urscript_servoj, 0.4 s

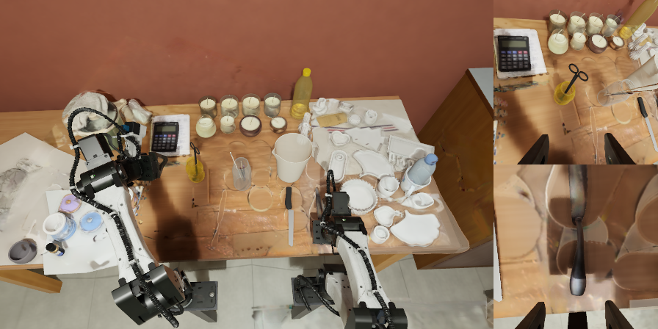R joints -3 49 27 -53 0 2, 160 -230 59, 25 -2 -97, -9 -100 0, 50. L joints 27 73 81 -63 39 21, 313 258 305, 68 -36 -64, -24 -93 28, 49. Camera -139 13 1000, 52 0 -85, -4 -100 -2
servoj([-0.0559, 0.8636, 0.4774, -0.9268, 0.0027, 0.0268]) # right
rq_move(119) # right
servoj([0.4703, 1.2797, 1.4077, -1.0916, 0.6871, 0.3647]) # left
rq_move(123) # left

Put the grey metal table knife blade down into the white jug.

servoj([-0.0519, 0.8636, 0.4767, -0.9250, 0.0082, 0.0335]) # right
servoj([0.4337, 1.3488, 1.6210, -1.4136, 0.5363, 0.3132]) # left
rq_move(120) # left
